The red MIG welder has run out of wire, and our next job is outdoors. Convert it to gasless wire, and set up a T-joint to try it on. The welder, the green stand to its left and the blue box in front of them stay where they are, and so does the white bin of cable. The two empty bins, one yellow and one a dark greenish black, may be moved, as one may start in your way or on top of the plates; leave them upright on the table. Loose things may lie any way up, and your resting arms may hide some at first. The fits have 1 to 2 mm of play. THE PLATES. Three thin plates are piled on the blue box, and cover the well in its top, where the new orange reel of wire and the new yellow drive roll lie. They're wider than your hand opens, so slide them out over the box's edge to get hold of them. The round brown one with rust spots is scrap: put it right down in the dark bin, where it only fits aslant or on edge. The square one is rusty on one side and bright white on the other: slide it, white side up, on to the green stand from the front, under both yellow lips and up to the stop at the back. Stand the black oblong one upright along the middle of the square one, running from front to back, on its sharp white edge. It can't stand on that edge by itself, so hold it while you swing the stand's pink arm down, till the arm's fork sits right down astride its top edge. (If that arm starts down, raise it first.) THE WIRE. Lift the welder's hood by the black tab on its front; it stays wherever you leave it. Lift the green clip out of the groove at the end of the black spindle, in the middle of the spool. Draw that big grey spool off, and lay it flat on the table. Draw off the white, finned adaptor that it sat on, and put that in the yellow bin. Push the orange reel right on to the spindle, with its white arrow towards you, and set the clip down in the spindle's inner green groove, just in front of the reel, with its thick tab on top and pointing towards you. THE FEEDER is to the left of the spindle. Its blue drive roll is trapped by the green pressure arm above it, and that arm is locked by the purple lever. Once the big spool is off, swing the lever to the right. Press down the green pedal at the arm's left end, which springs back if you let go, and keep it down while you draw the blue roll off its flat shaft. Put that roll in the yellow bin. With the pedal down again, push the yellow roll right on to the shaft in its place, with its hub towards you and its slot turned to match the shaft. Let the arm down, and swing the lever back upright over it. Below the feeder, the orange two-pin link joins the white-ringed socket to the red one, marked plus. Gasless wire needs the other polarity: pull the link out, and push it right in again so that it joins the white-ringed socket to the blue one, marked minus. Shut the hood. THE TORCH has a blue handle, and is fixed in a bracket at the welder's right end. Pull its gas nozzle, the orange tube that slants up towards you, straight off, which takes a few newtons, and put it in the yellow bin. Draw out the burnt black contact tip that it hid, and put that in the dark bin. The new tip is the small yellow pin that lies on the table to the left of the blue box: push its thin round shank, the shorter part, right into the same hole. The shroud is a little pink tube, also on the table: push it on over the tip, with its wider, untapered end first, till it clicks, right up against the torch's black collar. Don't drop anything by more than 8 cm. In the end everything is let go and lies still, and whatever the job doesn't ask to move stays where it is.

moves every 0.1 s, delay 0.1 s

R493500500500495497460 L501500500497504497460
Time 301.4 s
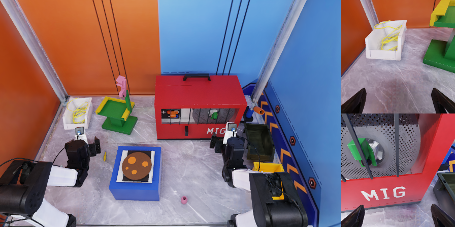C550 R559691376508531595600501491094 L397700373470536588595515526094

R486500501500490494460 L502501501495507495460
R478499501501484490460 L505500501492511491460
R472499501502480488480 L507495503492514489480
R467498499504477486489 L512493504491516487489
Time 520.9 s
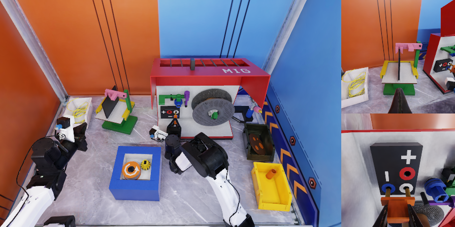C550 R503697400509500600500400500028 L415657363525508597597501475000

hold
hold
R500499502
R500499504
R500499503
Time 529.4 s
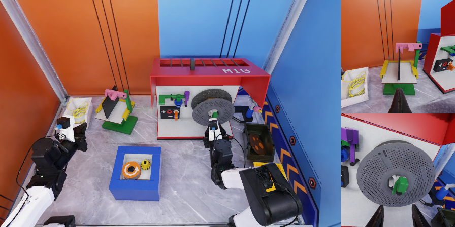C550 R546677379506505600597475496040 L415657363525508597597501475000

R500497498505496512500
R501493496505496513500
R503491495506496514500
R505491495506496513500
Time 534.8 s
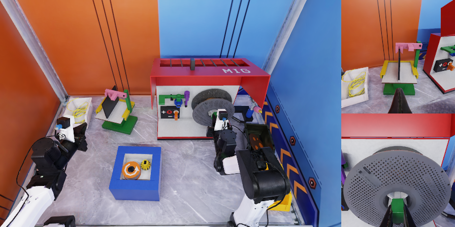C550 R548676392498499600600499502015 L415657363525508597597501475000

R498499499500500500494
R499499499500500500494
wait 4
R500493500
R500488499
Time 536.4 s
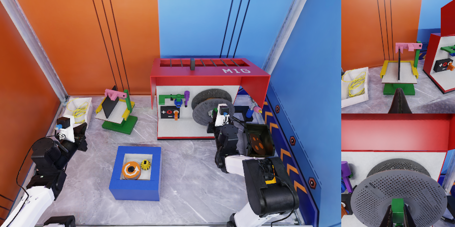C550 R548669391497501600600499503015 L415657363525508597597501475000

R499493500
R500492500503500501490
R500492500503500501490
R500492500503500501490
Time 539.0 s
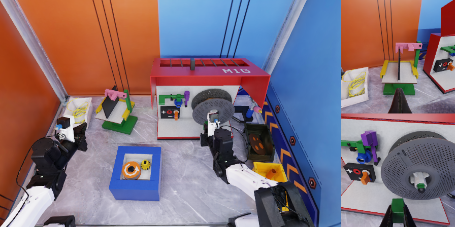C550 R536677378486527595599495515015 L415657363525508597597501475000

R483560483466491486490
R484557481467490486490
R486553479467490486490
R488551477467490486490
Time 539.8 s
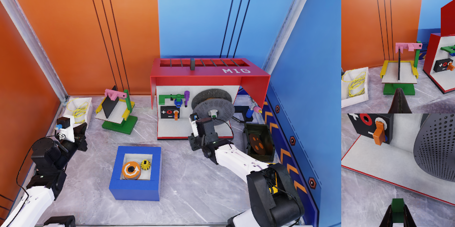C550 R526693375484568571593487533015 L415657363525508597597501475000

R497540469465491486490
R499538468465491487490
R501535467464492487490
R503533466463493488490
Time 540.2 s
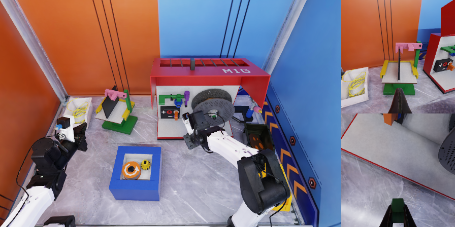C550 R522699374487584553590487542015 L415657363525508597597501475000

R506531465463494488490
R508529464462496489490
R510531462464497490490
R511532462466498492490
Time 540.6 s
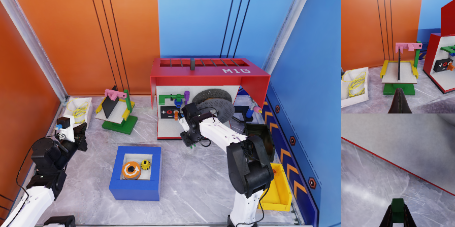C550 R520702374493594532587491548015 L415657363525508597597501475000

R512535462471498493490
R511533465477498495490
R510530469481498496490
R510525473484498496490
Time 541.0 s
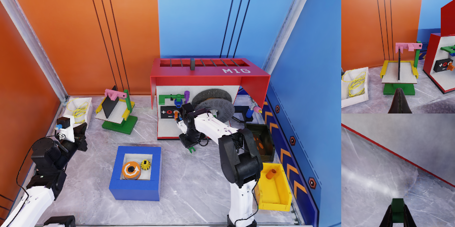C550 R520709371497599515586495550015 L415657363525508597597501475000

R510526474485498496490
R510527474486498497490
R510527475487498497490
R510528474487498497490
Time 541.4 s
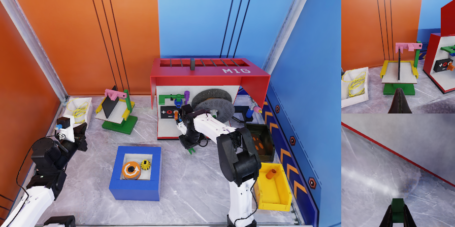C550 R520711371497599513586496550015 L415657363525508597597501475000

R510527474486498497490
R510525474486498497490
R510523473486498497490
R511521473486499496490
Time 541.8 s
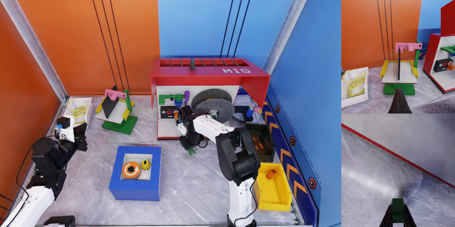C550 R520713371497599513586496551015 L415657363525508597597501475000

R511520472486499496490
R511520472486499496490
R511520472486499496490
R510518474487499497490
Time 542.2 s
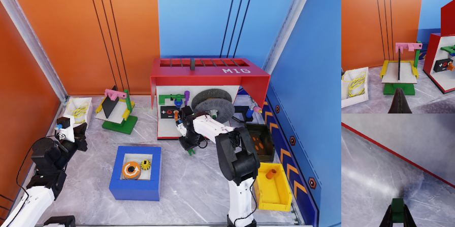C550 R520714371497599513586496551015 L415657363525508597597501475000

R509511479490499497490
R506504487494499498490
R504501491496499499490
R502501494
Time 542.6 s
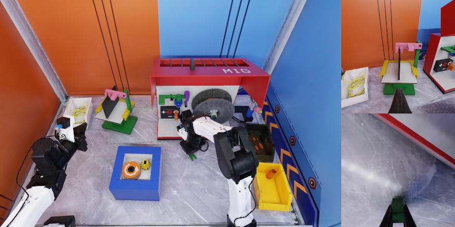C550 R522718366499600504586499552015 L415657363525508597597501475000

R501500498
hold
hold
R499500502
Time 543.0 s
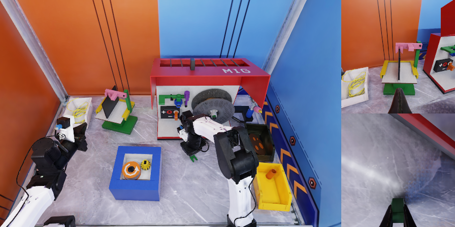C550 R523719365500600501585499552015 L415657363525508597597501475000

R499500502
R499500502
R499500502
hold
R499500501501500500540
R500500501500500500540
R500500501500500500540
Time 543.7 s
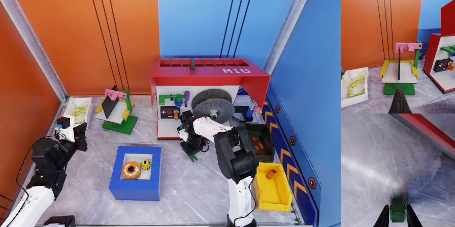C550 R523719365500600501585500552040 L415657363525508597597501475000

R500500501500500500529
R500499501500500500523
R499499501501500500509
hold
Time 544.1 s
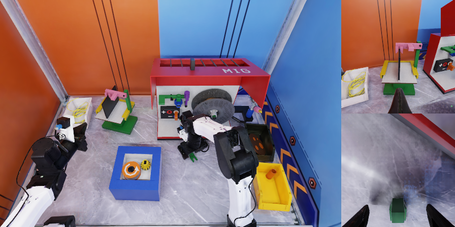C550 R523719364500600501585500552082 L415657363525508597597501475000

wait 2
R500487501
R500475500
R498465501504500501500
R496456502507499503500
R497460503514500506500
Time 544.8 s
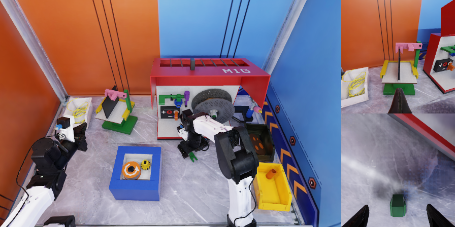C550 R523716365500600501585500552082 L415657363525508597597501475000

R498468505519501509500
R500479505521501511500
R500486509522502512500
R500487517524503513500
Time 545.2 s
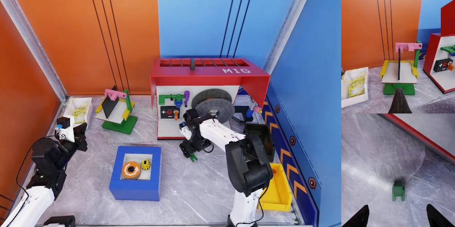C550 R523708363495599512585498552082 L415657363525508597597501475000

R500485522526503514500
R501482525527504515500
R502480526528505515500
R504478527528505515500
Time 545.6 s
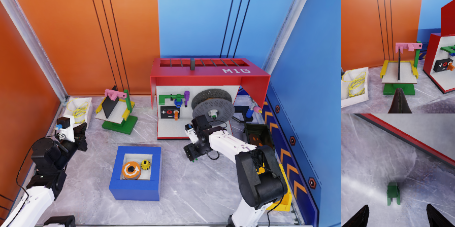C550 R526709363486595528587499548082 L415657363525508597597501475000

R505476528528505514500
R507473530529506514500
R509472530529506514500
R511469530529506514500
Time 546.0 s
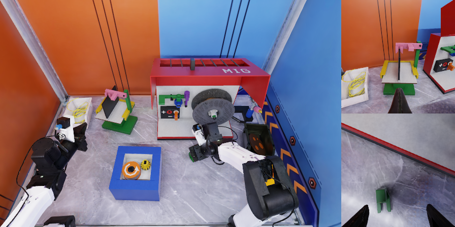C550 R531709366478585548591499542082 L415657363525508597597501475000

R512467530530507513500
R513463531530507513500
R513461530531506512500
R516457530531506511500
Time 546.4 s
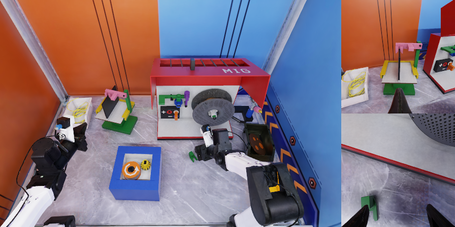C550 R537708370475573564594501535082 L415657363525508597597501475000

R517455529531506510500
R518452528532506509500
R520451528532506509500
R521451526531506508500
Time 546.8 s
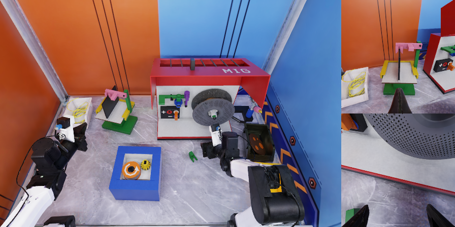C550 R544704374476557579596502527082 L415657363525508597597501475000

R522452525530506507500
R521453523530505506500
R522453522530505505500
R522453522530505504500
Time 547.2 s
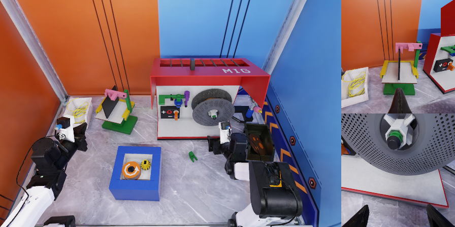C550 R552698380480539590598503520082 L415657363525508597597501475000

R520452520529505503500
R515455516525503502500
R512457513523503501500
R511459512522502501500
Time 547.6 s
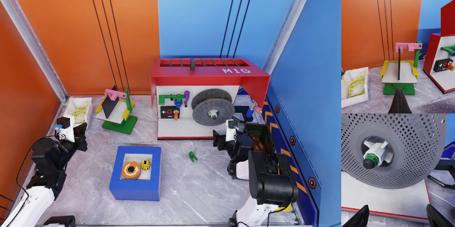C550 R559694385485525596599502515082 L415657363525508597597501475000

R511463511520502501500
R510465511518502501500
R508463510518502500500
R507463511518501500500
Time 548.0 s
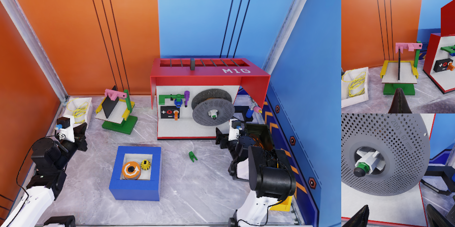C550 R562692386487517598599502513082 L415657363525508597597501475000

R508464511518502500500
R509465510517502500500
R507466508516502500500
R505467507514501500500
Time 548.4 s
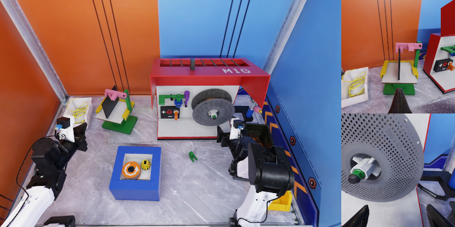C550 R564690388488512599599501512082 L415657363525508597597501475000

R504469506513501500500
R503471505512501500500
R503472505511500500500
R502474504511500500500
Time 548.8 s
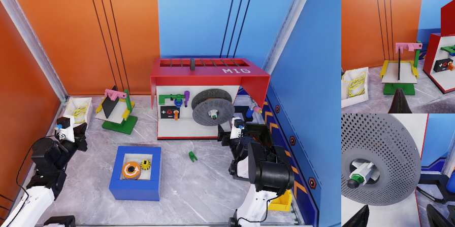C550 R564688389489508599599501511082 L415657363525508597597501475000

R502476504510500500500
R500482502507500500500
R500489501504500500500
R500495500
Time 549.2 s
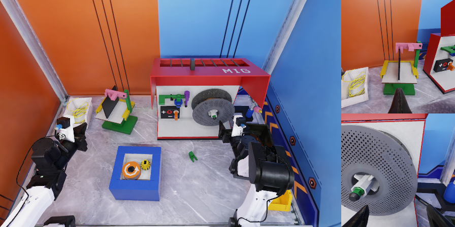C550 R565683390489501599599500511082 L415657363525508597597501475000

R500498500
hold
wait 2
R498499507
R496498513
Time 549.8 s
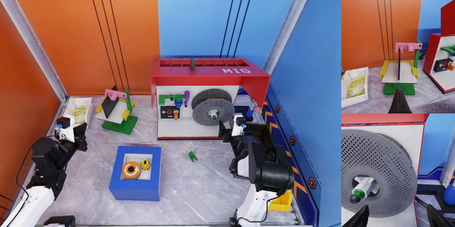C550 R565682390489499599599500511082 L415657363525508597597501475000

R496500512
R497507512
R496514511495500501500
R497515512495500501500
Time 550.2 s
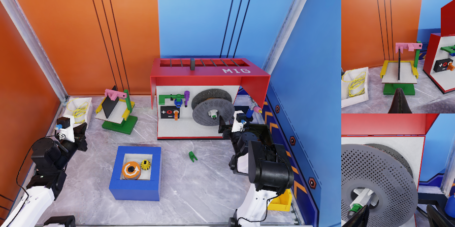C550 R564678394488495599599499512082 L415657363525508597597501475000

R498514511495500501500
R499514510494501501500
R498513510494501501500
R498513510494501501500
